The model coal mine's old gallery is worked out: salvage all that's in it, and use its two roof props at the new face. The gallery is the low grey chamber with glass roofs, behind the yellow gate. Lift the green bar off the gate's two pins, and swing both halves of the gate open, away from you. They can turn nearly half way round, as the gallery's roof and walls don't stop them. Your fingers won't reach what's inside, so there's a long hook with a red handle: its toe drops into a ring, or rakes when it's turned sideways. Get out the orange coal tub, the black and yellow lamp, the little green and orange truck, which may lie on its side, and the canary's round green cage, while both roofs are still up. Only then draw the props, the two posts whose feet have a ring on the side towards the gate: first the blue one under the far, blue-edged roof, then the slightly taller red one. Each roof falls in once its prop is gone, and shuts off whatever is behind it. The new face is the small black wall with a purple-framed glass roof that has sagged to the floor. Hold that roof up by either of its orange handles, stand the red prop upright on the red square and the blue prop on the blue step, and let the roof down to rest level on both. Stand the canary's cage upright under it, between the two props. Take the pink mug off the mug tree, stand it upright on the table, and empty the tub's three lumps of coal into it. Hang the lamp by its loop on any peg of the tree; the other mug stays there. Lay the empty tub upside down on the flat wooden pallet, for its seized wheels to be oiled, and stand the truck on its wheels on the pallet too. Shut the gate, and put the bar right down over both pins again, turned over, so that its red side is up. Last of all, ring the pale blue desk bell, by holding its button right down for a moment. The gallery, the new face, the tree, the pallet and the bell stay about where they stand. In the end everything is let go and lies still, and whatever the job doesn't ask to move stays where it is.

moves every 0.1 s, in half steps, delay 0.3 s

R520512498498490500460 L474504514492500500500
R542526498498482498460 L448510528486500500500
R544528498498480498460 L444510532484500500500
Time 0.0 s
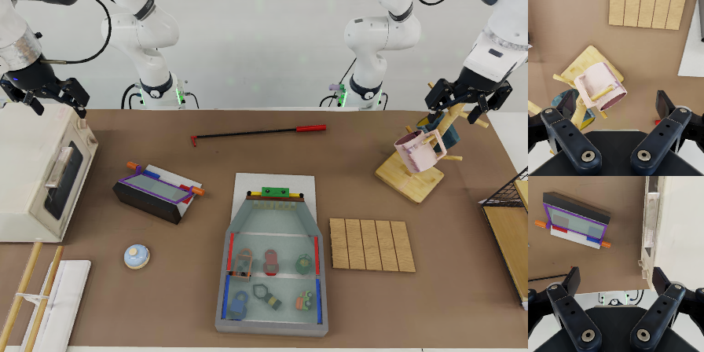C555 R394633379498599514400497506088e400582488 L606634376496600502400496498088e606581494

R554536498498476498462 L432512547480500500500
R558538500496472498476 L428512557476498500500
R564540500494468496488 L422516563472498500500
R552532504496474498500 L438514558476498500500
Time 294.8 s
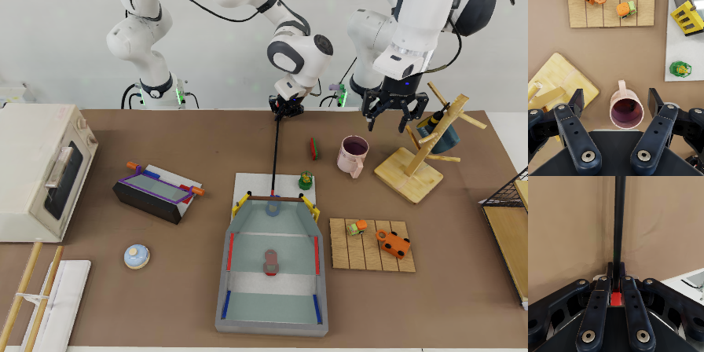C555 R517717465467594511406467506009e440593488 L580655390499598482400500508073e621581515

R510496534
R510496534498498496492
R510496536
R510498538
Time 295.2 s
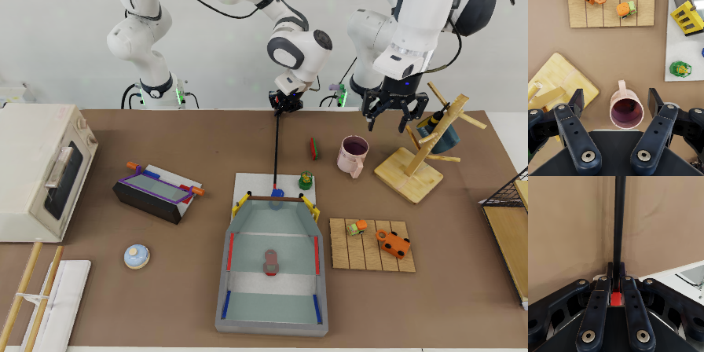C555 R517717469467594511406466504009e440592490 L580655390499598482400500508073e621581515

R512496538498498498492
R512496538
R514496536
R514494534
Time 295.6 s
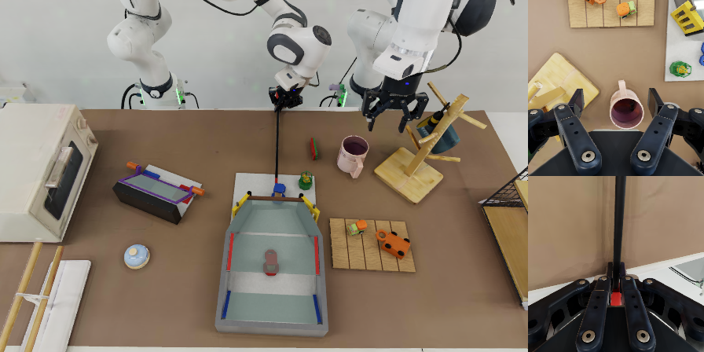C555 R517717475467594511406467503009e439591491 L580655390499598482400500508073e621581515

R510476518504502496492
R508456500508502496492
R500440488508502496492
R492430480508500498492
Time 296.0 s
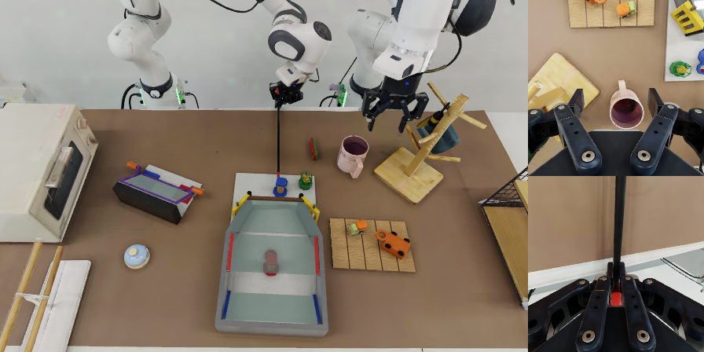C555 R518717480467594512406467502009e439591492 L580655390499598482400500508073e621581515

R488432480
R486438484
R486460490500502490492
R484482494500506482492
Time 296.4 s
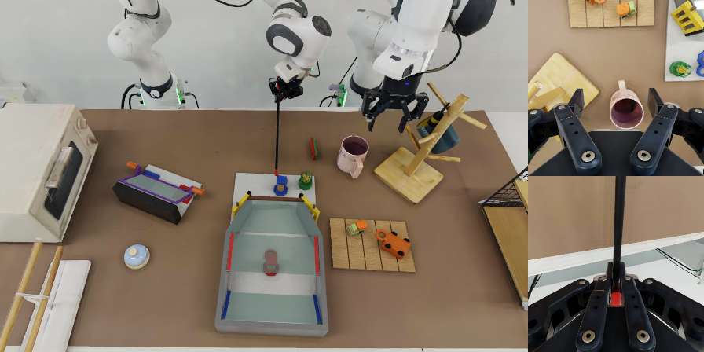C555 R517710480469594516405468502009e435589494 L580655390499598482400500508073e621581515

R480498490498508476492
R478506486496510472492
R480506478494510470492
R484506474494510470492
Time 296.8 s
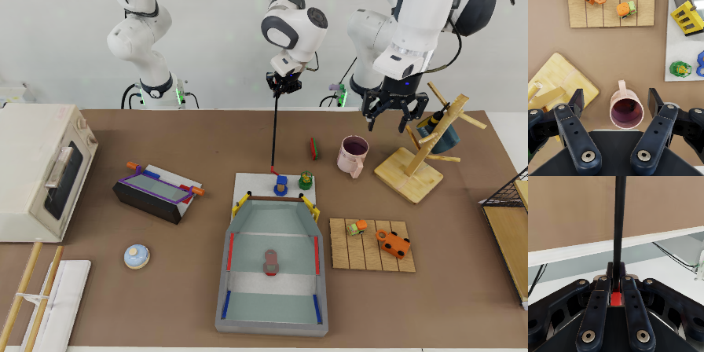C555 R515706480474595518404473504009e429586496 L580655390499598482400500508073e621581515

R494506458494510468492
R504508442494508468492
R513510432494508470492
R517510432494506474492
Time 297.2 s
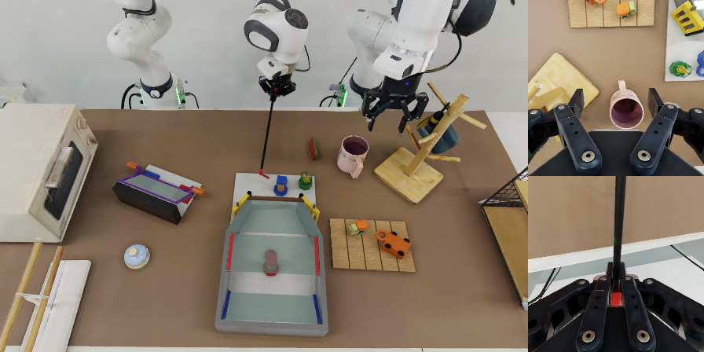C555 R513708477489598517401487511009e423583499 L580655390499598482400500508073e621581515

R518508440496506478492
R516500460496502484492
R516498466498502486492
R518498470498500486492
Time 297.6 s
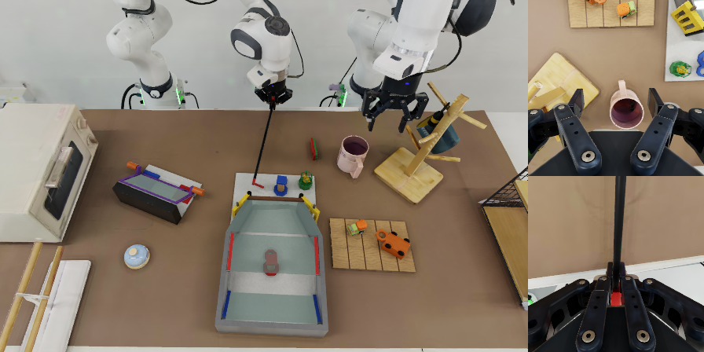C555 R513711469503599516401500516009e420582499 L580655390499598482400500508073e621581515

R518498470496500488492
R516498468496500488492
R516500470496500490492
R516500470498500490492
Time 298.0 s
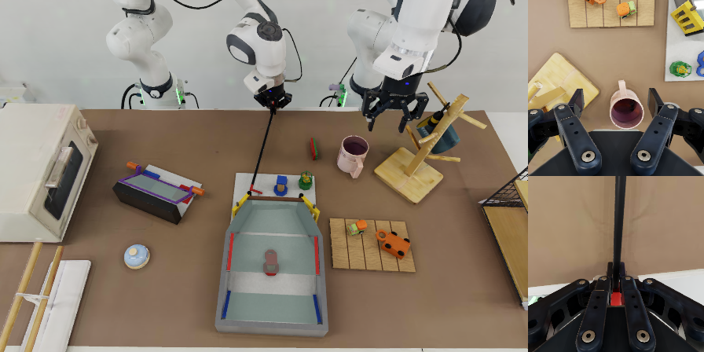C555 R514712465509599515402506518009e419582498 L580655390499598482400500508073e621581515

R518500470498500490492
R516500474498500490492
R516500478498498492492
R516500484498498496492
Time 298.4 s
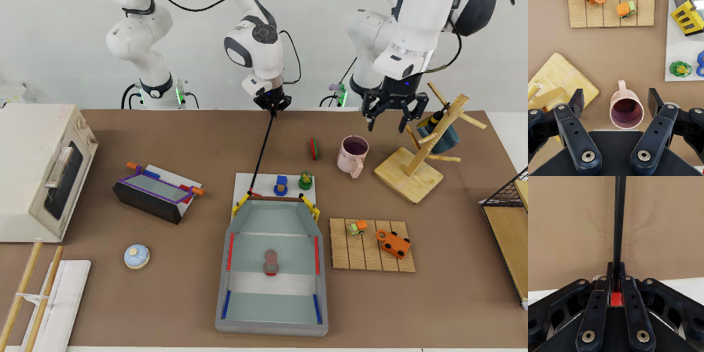C555 R514713462513598514402510520009e419582498 L580655390499598482400500508073e621581515

R516498486
R516498488
R516498488
R516498488
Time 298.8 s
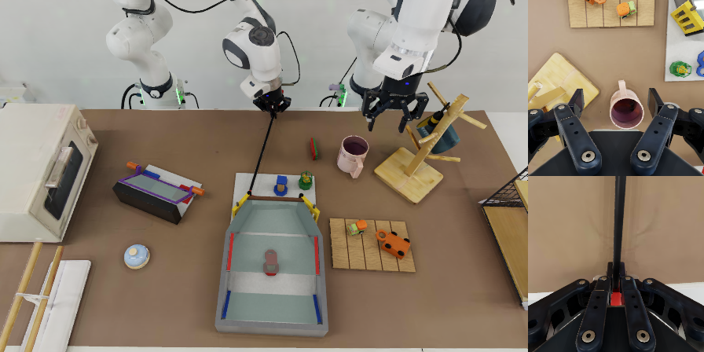C555 R514713461514598514403511520009e419582498 L580655390499598482400500508073e621581515

R516498488
R516498488
R516498488
R514498490
R514500494
R514500496
R514500498
R514500498
